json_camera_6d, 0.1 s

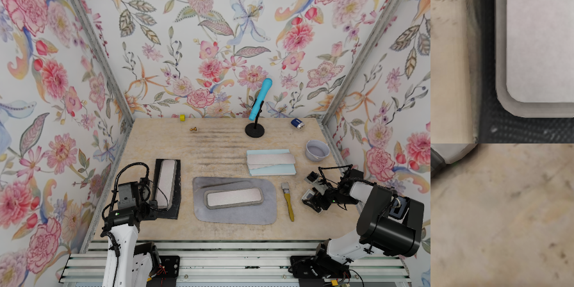R 420 231 897, -40 22 89, 72 -53 45, 83. L -257 250 794, 0 17 98, 100 -2 1, 38. Camera 863, -1 -64 -77
{"right": {"position": [0.420, 0.231, 0.897], "rotation": [-0.570, -0.819, -0.058, 0.717, -0.531, 0.451], "gripper": 0.083}, "left": {"position": [-0.257, 0.250, 0.794], "rotation": [-0.019, -0.984, 0.175, 1.000, -0.018, 0.008], "gripper": 0.038}}

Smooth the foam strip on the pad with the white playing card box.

{"right": {"position": [0.420, 0.231, 0.897], "rotation": [-0.573, -0.818, -0.052, 0.718, -0.531, 0.450], "gripper": 0.084}, "left": {"position": [-0.257, 0.250, 0.794], "rotation": [-0.019, -0.985, 0.174, 1.000, -0.017, 0.009], "gripper": 0.038}}
